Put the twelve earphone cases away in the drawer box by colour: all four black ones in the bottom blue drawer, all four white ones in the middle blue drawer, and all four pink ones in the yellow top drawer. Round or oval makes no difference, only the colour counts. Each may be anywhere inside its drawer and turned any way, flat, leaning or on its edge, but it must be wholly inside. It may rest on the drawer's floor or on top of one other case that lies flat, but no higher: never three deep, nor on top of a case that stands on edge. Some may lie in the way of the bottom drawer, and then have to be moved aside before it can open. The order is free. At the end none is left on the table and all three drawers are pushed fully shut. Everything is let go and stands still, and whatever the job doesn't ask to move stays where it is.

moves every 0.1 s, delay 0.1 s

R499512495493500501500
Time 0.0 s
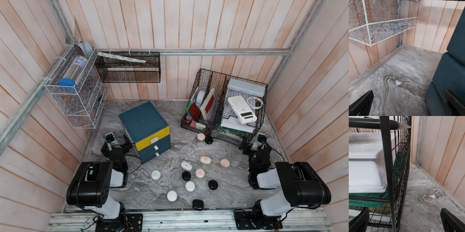C551 R606697369529514595596500471097 L420696367460514591591493541097

R498523490486501501500
R496525485481500502500
R495522481478500503500
R490517478478497503500
R485515478477495504500
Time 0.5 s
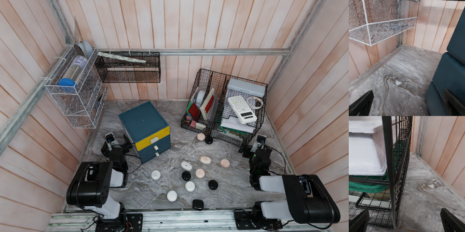C551 R605700364528529592596497472097 L420696367460514591591493541097

R474512478480490504495
R465509476483485504495
R472510481488488504494
R469505488492488503492
R464501494495487503492
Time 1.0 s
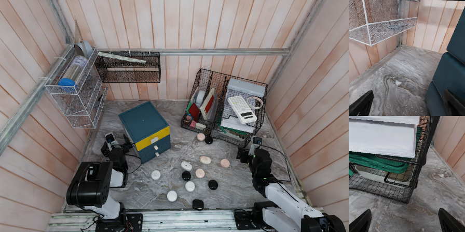C551 R593702357512545589599496488086 L420696367460514591591493541097

R465494498498487503495
R464488504502487504492
R461488507504486504492
R456489509505485505495
R454492509504484504492
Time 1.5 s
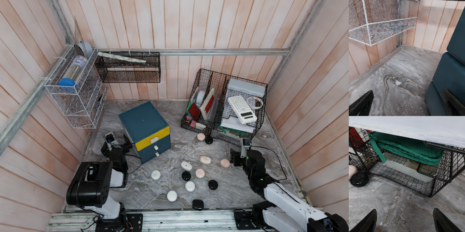C551 R580703356496548588600498506076 L420696367460514591591493541097

R454494510504484504495
R457494510503484503500
R462496510500486502493
R468495510499489501495
R472496509498491500500
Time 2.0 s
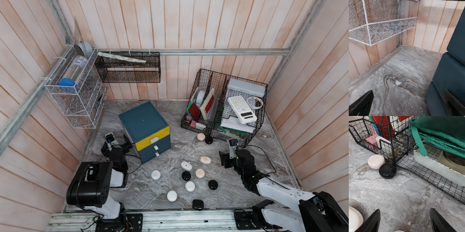C551 R565708357480553583597500524065 L420696367460514591591493541097

R481496506499493500500
R484496505500495500500
R485496505500497500500
R484496506
R486495507
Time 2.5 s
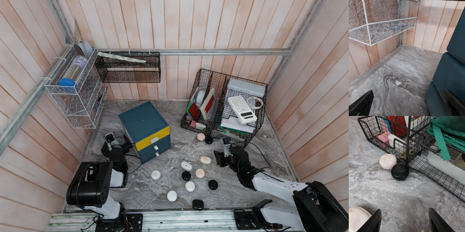C551 R559709358474555579595500531065 L420696367460514591591493541097

R489494508502499500500
R491494508
R490493508502500501500
R491492507503501501500
R493491507503501502500
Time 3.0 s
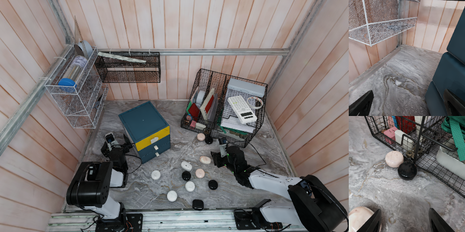C551 R556711358473558577594499533065 L420696367460514591591493541097

R496491507503502502500
R498490507503502502500
R498490507504502502500
R498490507504502502500
R498490507504502502500
R498491507503502501500
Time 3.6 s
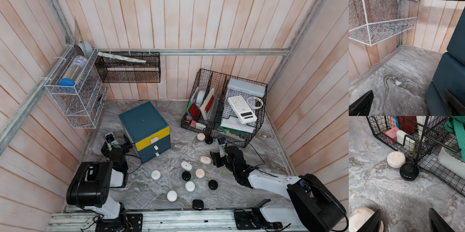C551 R555711358473557577594499533065 L420696367460514591591493541097

R498491507503502501500
R498492506503501501500
R498493505
R497493504
R498494504
R498494504
R498494504
R498494504
R498494504
R498494504
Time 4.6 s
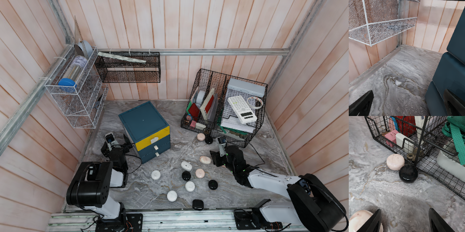C551 R555710359474556578595499532065 L420696367460514591591493541097

R498495503
R499497502
hold
hold
R497497507502499502500
R494495514504498503500
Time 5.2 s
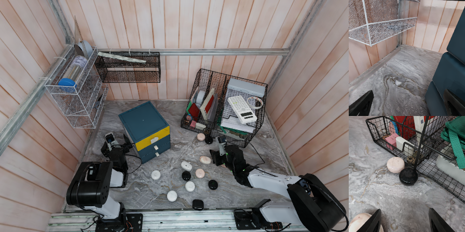C551 R555709360473555579595499532065 L420696367460514591591493541097

R491501526504498503500
R490507535504497502500
R492514539503497501500
R493517539502497501500
R494509528503497501500
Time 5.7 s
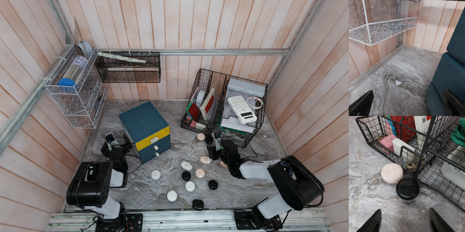C551 R552715371473555579595500532065 L420696367460514591591493541097

R494507522502497501500
R495508518501498501500
R496511516
R498512512499499499500
R500508507
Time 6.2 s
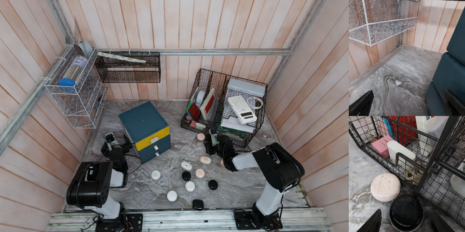C551 R550720379473554579595500532065 L420696367460514591591493541097

R500505505
R501503503499498500495
R502504501499498499495
R502504500499498499492
R502505499498498499492
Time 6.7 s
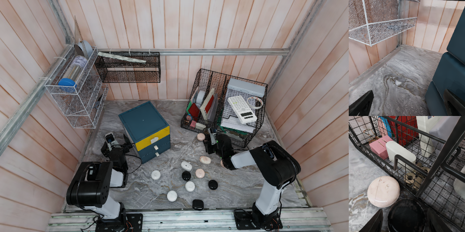C551 R549720381473554580595500532058 L420696367460514591591493541097

R502506499498499499492
R503507498497499499492
R505506495495499498492
R506504493494499497492
R504495491493502497492
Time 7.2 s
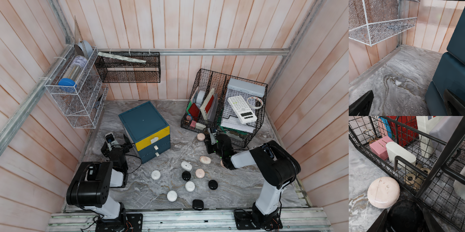C551 R549720381473555579595500532048 L420696367460514591591493541097

R501486489494505497495
R488481488496506498495
R474479488499506499506
R476486489499505500500
R477494488498504499500
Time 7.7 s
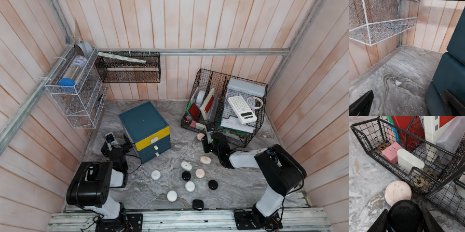C551 R540714377475557579595499530048 L420696367460514591591493541097

R477498489498505499500
R472498490499504498500
R466499492499501499500
R472504496499501498500
R479506498498501498500
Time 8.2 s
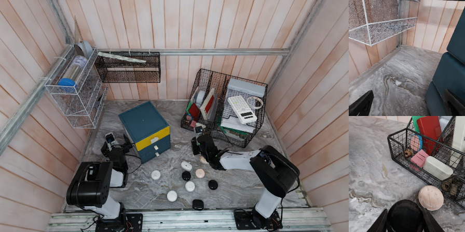C551 R525711374474555579595500531048 L420696367460514591591493541097

R486505499
R489504501499501498500
R491503504
R492504504499500498500
R494504504
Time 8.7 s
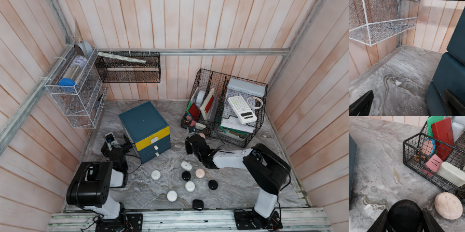C551 R519710376473554580595500532048 L420696367460514591591493541097

R495504502
R496505501
R496505502
R497505503499500498500
R499505504
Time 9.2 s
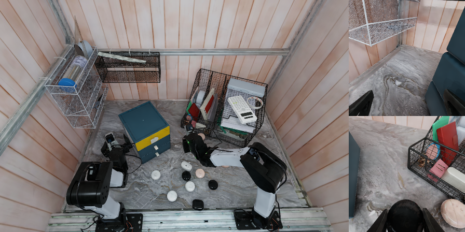C551 R516709377473554580595500532048 L420696367460514591591493541097

R500506502
R501505501
R502504500
R502504500
R502504500
R502504500
R502504500
R502504500
R502504500
R503504499
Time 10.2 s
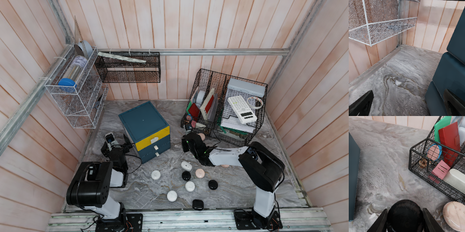C551 R516710378473554579595500532048 L420696367460514591591493541097

R502503500
R502501500
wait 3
R502504500501500501500
R502508500502500503500
R502517500502500503500
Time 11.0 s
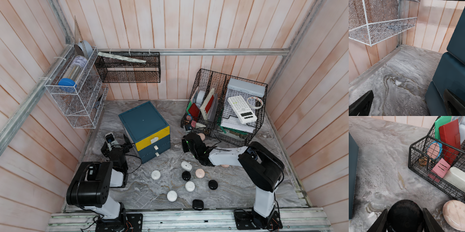C551 R516711378473554580595500532048 L420696367460514591591493541097

R503526499
R504528498500500501500
R504523497500500500500
R503514498
R502509498
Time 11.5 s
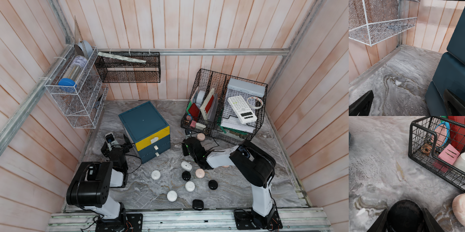C551 R516720377474555579595499532048 L420696367460514591591493541097

R504509497500500500514
R505509496499500499510
R506509496498500499505
R507509495
R507504495497500498500
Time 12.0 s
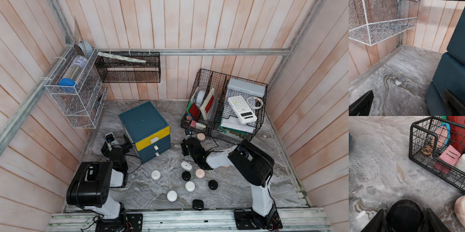C551 R516720378473554580595500532058 L420696367460514591591493541097

R507499494496500497500
R504486492497500497500
R499470492
R489452484501497500500
R479444474503493501500
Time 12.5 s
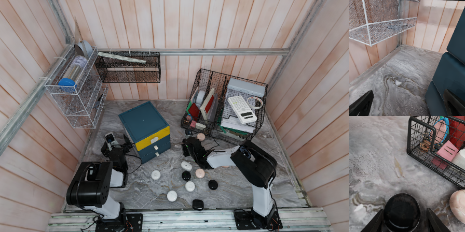C551 R515714375474557578594497534058 L420696367460514591591493541097

R474446464503489501500
R474451461502488500500
R473454462502488499500
R471454462502488499500
R469454464502489499500
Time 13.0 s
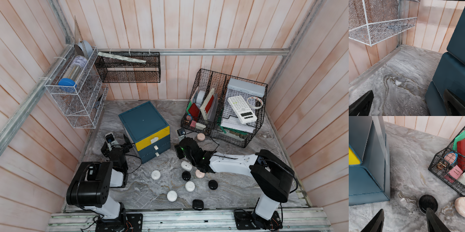C551 R501695360460553575587498548058 L420696367460514591591493541097

R468454466502490500500
R468460471502493500500
R469465475501495501500
R473471480
R476478485500499501500
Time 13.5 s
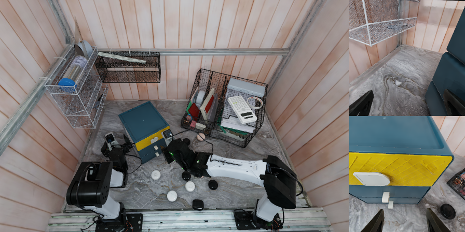C551 R487678350450548572582499557058 L420696367460514591591493541097

R484491490
R491499492
R498503495
R500503497
R501503498
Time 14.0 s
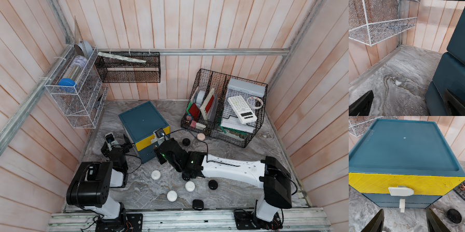C551 R482675348451548572582498557058 L420696367460514591591493541097

R500502498
R500502498
R499501498
R499501498
R499501498
R499501498
R499501498
R499501498
R499501498
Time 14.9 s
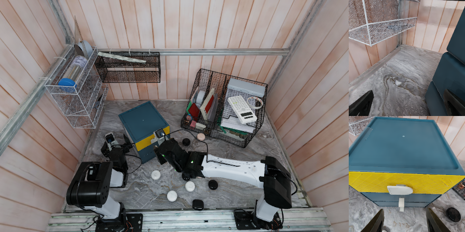C551 R482675348451549572582498557058 L420696367460514591591493541097

hold
hold
hold
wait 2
R496501504500500501500
R492502507
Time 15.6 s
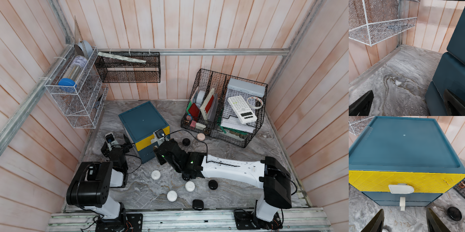C551 R481676347451549572582499557058 L420696367460514591591493541097

R488504514
R486505519499500500500
R487502519500499501500
R490500517500498501500
R495499513
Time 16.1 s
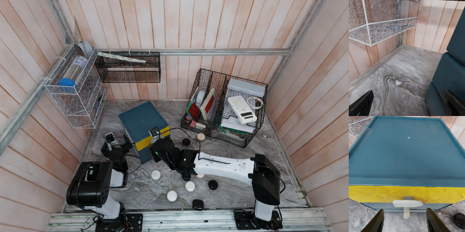C551 R476678352452550572583499556058 L420696367460514591591493541097

R496498510
R497498506500497500495
R498499505500497500495
R499500504500498500492
R499501504500498500492
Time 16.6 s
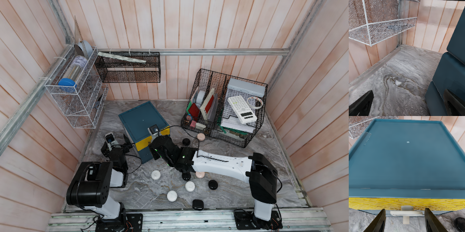C551 R475677353451549572582499557051 L420696367460514591591493541097

R500501504500498500492
R500501504500498500492
R499500504500498500492
R499500503500498500492
R503500497500499500492
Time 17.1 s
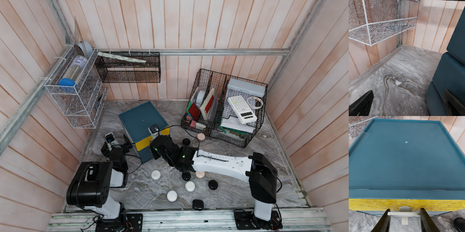C551 R476677354451549572583499556041 L420696367460514591591493541097

R507501491500500501495
R515500482501501502495
R523499474501502502506
R530500467
R531501465
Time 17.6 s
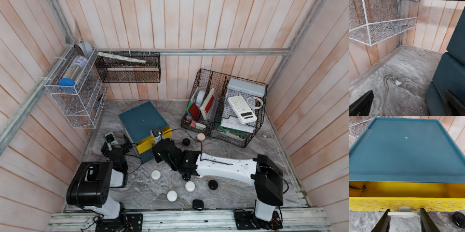C551 R480677347451548573583499556041 L420696367460514591591493541097

R526501474
R526503475499503500500
R527505475499503498500
R528506475499503498500
R527505476499502498500
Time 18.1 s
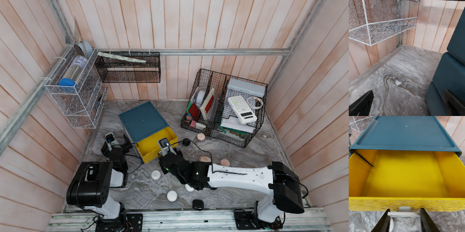C551 R487677336451548573583499556041 L420696367460514591591493541097

R524505479
R522504480
R520504484
R518504486499500498500
R516503488
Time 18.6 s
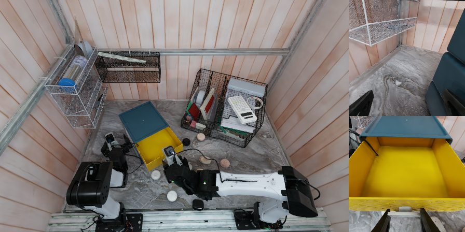C551 R492677328452548573583499555041 L420696367460514591591493541097

R515503489
R513502489
R512502490
R512501490500499499500
R511500490
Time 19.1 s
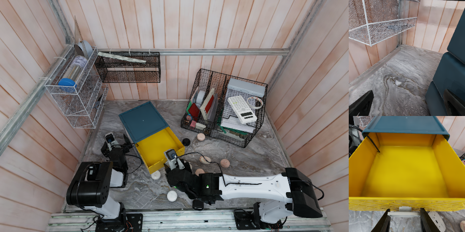C551 R493677325452548573584499555041 L420696367460514591591493541097

R510500492
R508500495
R508500496
R508500496
R508500497
R507500497
R507500497
R507500497
R507500497
R507500497
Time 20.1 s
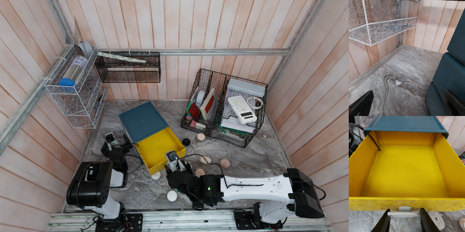C551 R494677324452548573583499555041 L420696367460514591591493541097

R506500497
R505500499
R503500500
R502500500
hold
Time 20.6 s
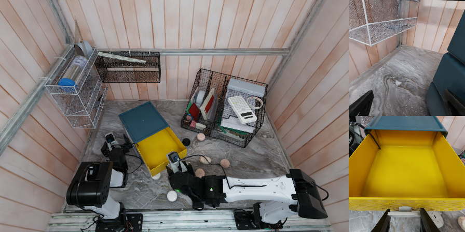C551 R496677323451548573583499556041 L420696367460514591591493541097

hold
hold
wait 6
R501500501500499499520
R502500501500499499520
R501500502500500499512
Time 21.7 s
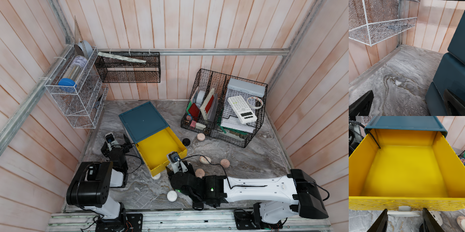C551 R497677323451549573583498556059 L420696367460514591591493541097

R500502501
R503503498
R506503495499502500500
R515509486497502498500
R521513477496501497500
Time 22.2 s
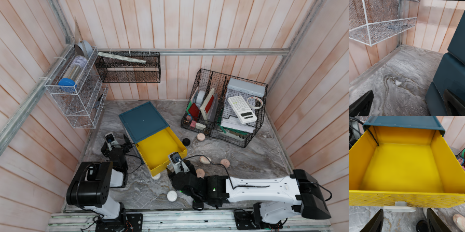C551 R499677321452550572582496557059 L420696367460514591591493541097

R530521478491501494500
R535526483488501491500
R532526488486502490500
R532532489482500489500
R533537490479499488500
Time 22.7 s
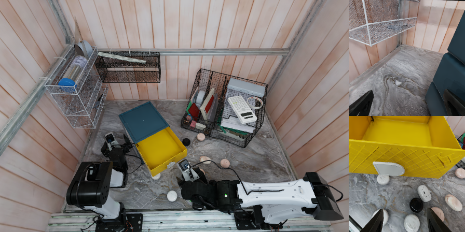C551 R510684314457563565580494559059 L420696367460514591591493541097

R526532493482499490500
R525531497482499490506
R523532499481498490505
R527537506479499490505
R527539508478499490500
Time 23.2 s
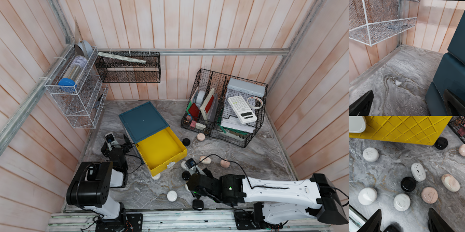C551 R522694315467580550581496559065 L420696367460514591591493541097

R517531504482498492500
R512525504485499494500
R509523507488501495500
R509522509489502496500
R509519511492503497500
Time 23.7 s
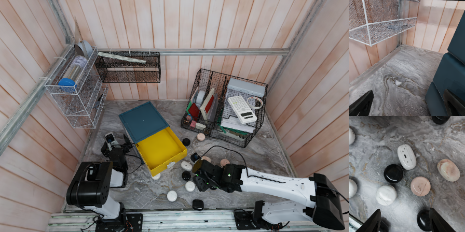C551 R531703321475590537583500556066 L420696367460514591591493541097

R507517508494502497500
R505516506495501498500
R503515506495501498500
R502514506496501499500
R499512505497501500500
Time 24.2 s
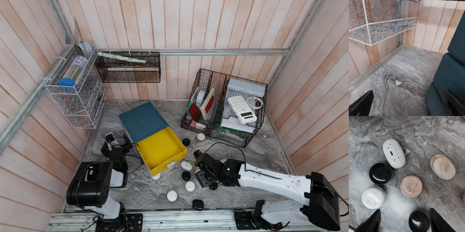C551 R534705323478591534584499554066 L420696367460514591591493541097

R500511505
R501511505498502500500
R501511505
R499509504
R498508503
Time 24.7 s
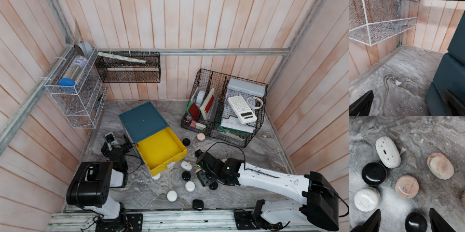C551 R535707324479592534585499553066 L420696367460514591591493541097

R497507503
R497507502
R497507502
R497507502
R497507502
R498507502
R497507502
R497507502
R497506502
R497507502
R497507502
R492511507498501502500
R487516512499501503500
R486526517499501504500
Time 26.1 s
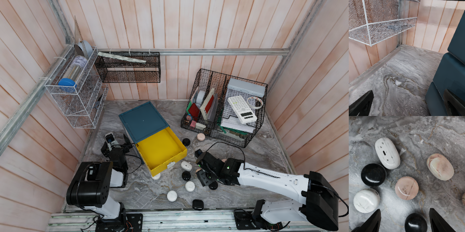C551 R534708325479591535585500553066 L420696367460514591591493541097

R487533518500500503500
R490533516499500503500
R490530513499500502500
R491523510499500502500
R493520507498501501500
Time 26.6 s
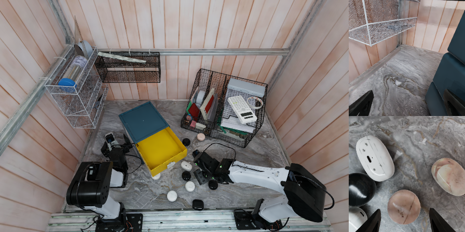C551 R533720330480592534585499553066 L420696367460514591591493541097

R496516505
R497514504
R498512502498501501495
R498510501498501500495
R498509501497501500492
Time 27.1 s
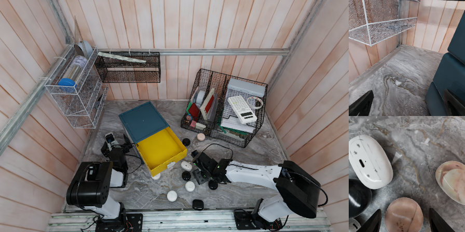C551 R533722330480592534585500552062 L420696367460514591591493541097

R498509501497501500492
R499509500497501500492
R500509500497501499492
R501501499497501499492
R502493499496501498492
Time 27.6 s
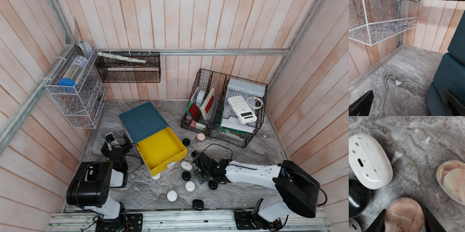C551 R533722330480592533585499553048 L420696367460514591591493541097

R505481496495501497492
R506469495495501497495
R504453496496500499495
R503444495497500499506
R501439494497500499500
